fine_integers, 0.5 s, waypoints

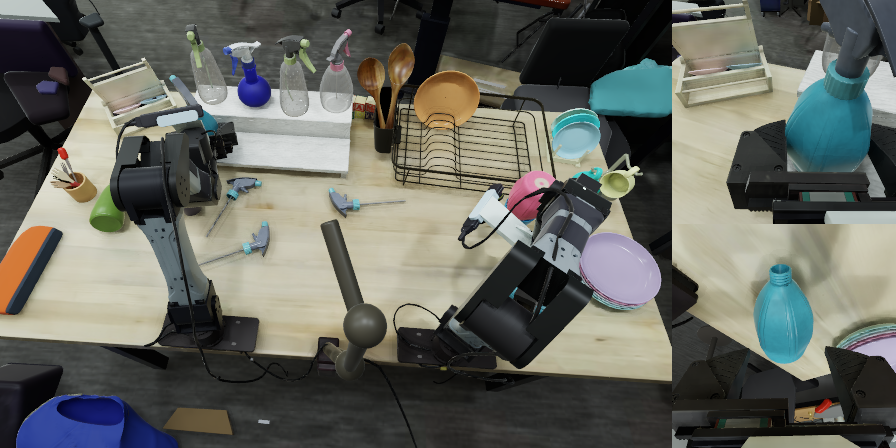R 122 -424 104, -17 -27 -95, 84 -55 1, 92. L 498 365 97, 92 33 -23, 33 -94 -2, 82. Camera -186 -20 849, 49 2 -87, 7 -100 1
12179,-42369,10376,25981,14006,-4153,9189,49835,36473,9724,-22782,-3758,-17882,8178

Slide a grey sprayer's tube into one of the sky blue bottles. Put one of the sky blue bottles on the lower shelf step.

12179,-42369,10375,25981,14007,-4154,9295,50275,35594,9311,-22963,-3448,-18106,4184
